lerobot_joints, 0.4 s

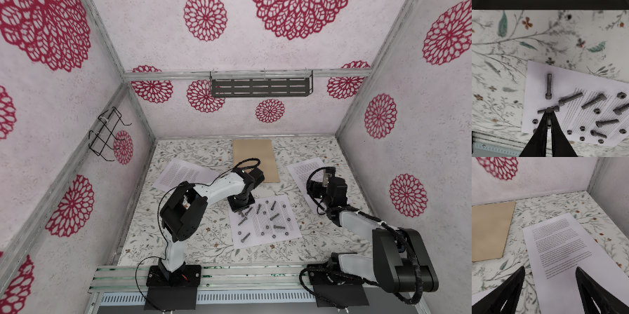R joints 0 74 23 19 3 9, 352 -311 99, 85 -5 -52, -11 -99 -9, 74. L joints -46 112 82 -61 -2 -68, 252 49 60, 2 3 -100, 37 -93 -2, 6. Camera -125 61 880, 63 0 -77, -1 -100 -1
{"right_j1.pos": -0.4, "right_j2.pos": 73.9, "right_j3.pos": 22.7, "right_j4.pos": 19.0, "right_j5.pos": 2.8, "right_j6.pos": 8.6, "right_grip.pos": 79, "left_j1.pos": -46.3, "left_j2.pos": 112.4, "left_j3.pos": 82.2, "left_j4.pos": -60.7, "left_j5.pos": -1.6, "left_j6.pos": -68.1, "left_grip.pos": 7}

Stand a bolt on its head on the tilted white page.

{"right_j1.pos": 9.7, "right_j2.pos": 74.1, "right_j3.pos": 42.5, "right_j4.pos": -24.8, "right_j5.pos": -0.7, "right_j6.pos": 28.4, "right_grip.pos": 27, "left_j1.pos": -35.2, "left_j2.pos": 97.0, "left_j3.pos": 64.6, "left_j4.pos": -49.2, "left_j5.pos": -33.3, "left_j6.pos": -72.9, "left_grip.pos": 0}
